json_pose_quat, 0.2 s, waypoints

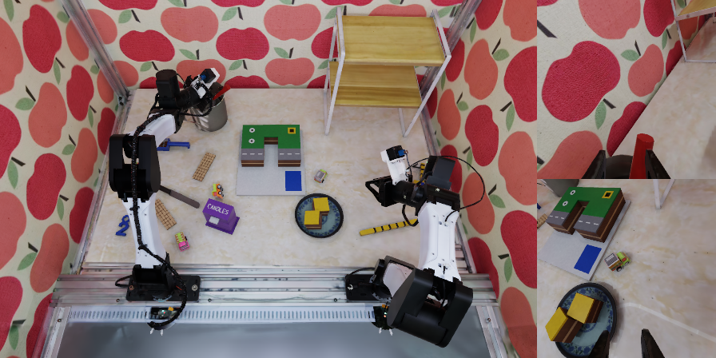R 253 -283 162, 59 49 -64, 40 -87 -29, 26. L 603 177 196, 72 -66 -22, -68 -59 -44, 33. Camera -177 -2 968, 48 1 -87, 0 -100 -1
{"right": {"position": [0.253, -0.283, 0.162], "rotation": [0.219, -0.896, -0.135, -0.361], "gripper": 0.026}, "left": {"position": [0.603, 0.177, 0.196], "rotation": [0.087, 0.643, -0.445, 0.617], "gripper": 0.033}}

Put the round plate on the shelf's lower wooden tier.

{"right": {"position": [0.240, -0.275, 0.137], "rotation": [0.284, -0.910, -0.115, -0.279], "gripper": 0.017}, "left": {"position": [0.568, 0.196, 0.211], "rotation": [0.092, 0.668, -0.424, 0.604]}}
